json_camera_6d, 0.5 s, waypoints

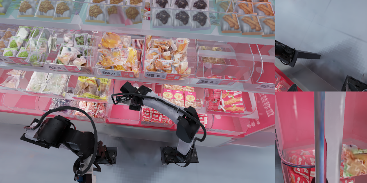R -20 78 871, -11 21 97, 12 -97 23, 4. L -132 291 539, 53 74 40, -84 53 13, 51. Camera 1025, 2 -53 -85
{"right": {"position": [-0.020, 0.078, 0.871], "rotation": [-0.987, -0.143, -0.079, 0.122, -0.966, 0.227], "gripper": 0.004}, "left": {"position": [-0.132, 0.291, 0.539], "rotation": [0.121, 0.405, -0.907, -0.838, 0.531, 0.125], "gripper": 0.051}}

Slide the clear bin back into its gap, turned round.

{"right": {"position": [-0.018, 0.077, 0.878], "rotation": [-0.989, -0.118, -0.084, 0.095, -0.967, 0.238], "gripper": 0.000}, "left": {"position": [-0.132, 0.291, 0.539], "rotation": [0.121, 0.404, -0.907, -0.838, 0.531, 0.125], "gripper": 0.052}}
